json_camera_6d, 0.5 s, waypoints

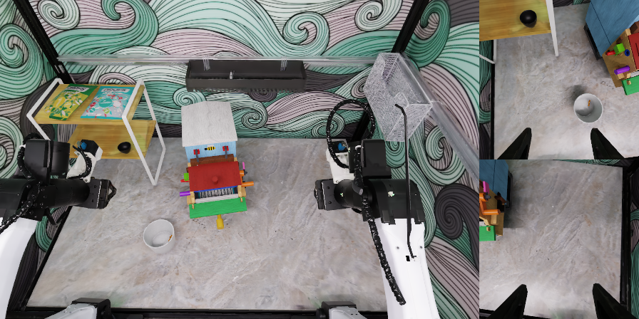R 224 80 676, -7 9 99, 99 -10 8, 65. L -348 76 684, 8 7 99, 99 13 -8, 60. Camera 885, 0 -65 -76
{"right": {"position": [0.224, 0.080, 0.676], "rotation": [-0.106, -0.991, 0.078, 0.992, -0.099, 0.079], "gripper": 0.065}, "left": {"position": [-0.348, 0.076, 0.684], "rotation": [0.131, -0.990, 0.057, 0.989, 0.125, -0.084], "gripper": 0.060}}

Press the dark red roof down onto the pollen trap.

{"right": {"position": [0.224, 0.080, 0.676], "rotation": [-0.113, -0.991, 0.077, 0.990, -0.106, 0.088], "gripper": 0.066}, "left": {"position": [-0.346, 0.076, 0.683], "rotation": [0.130, -0.989, 0.078, 0.987, 0.121, -0.107], "gripper": 0.060}}
